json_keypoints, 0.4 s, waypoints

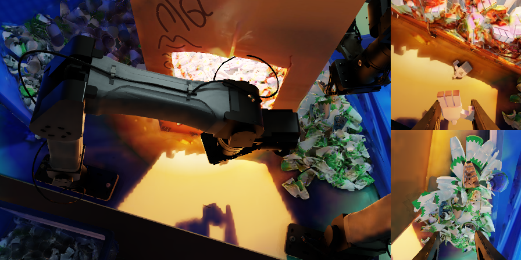R 329 -247 160, 11 8 -99, 39 -92 -3, 44. L 141 -25 109, 23 8 -97, 55 -83 6, 37. Camera -113 -30 717, 41 12 -90, 27 -96 0
{"right": {"points": [315.0, -256.9, 278.7, 316.2, -217.3, 160.9, 341.4, -276.1, 158.8]}, "left": {"points": [113.6, -34.3, 225.4, 156.7, -48.8, 110.8, 125.5, -1.4, 107.1]}}

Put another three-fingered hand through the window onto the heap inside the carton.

{"right": {"points": [314.9, -256.7, 278.7, 316.2, -217.1, 160.9, 341.4, -276.3, 158.9]}, "left": {"points": [156.1, 0.3, 226.1, 234.2, 3.0, 131.4, 208.7, 48.4, 126.1]}}
